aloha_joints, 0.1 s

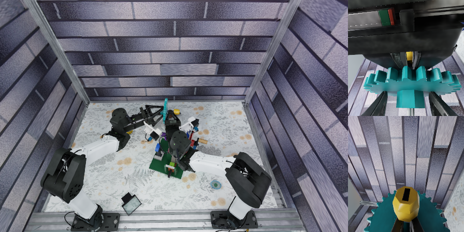R joints 50 95 52 53 41 83, 384 -29 308, 98 13 13, 13 2 -99, 11. L joints -23 96 58 46 43 96, 391 14 313, 39 -92 10, 23 0 -97, 60. Camera -115 -36 903, 63 -1 -78, -2 -100 0
[-0.396, 1.681, 1.017, 0.805, 0.752, 1.681, 0.63, 0.868, 1.654, 0.916, 0.924, 0.724, 1.455, 0.11]

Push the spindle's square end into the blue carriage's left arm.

[-0.397, 1.687, 1.016, 0.802, 0.731, 1.681, 0.64, 0.868, 1.654, 0.916, 0.924, 0.724, 1.455, 0.00]
